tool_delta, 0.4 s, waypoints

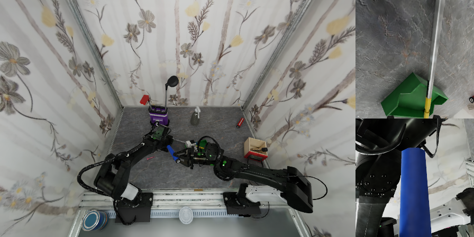R -1 623 264, -99 10 13, 5 95 -29, 24. L -27 790 422, 46 80 38, 27 -53 80, 29. Camera 897, 1 78 63, 100 -1 0

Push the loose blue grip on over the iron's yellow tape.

R500500500500500500476 L502518497493504501499
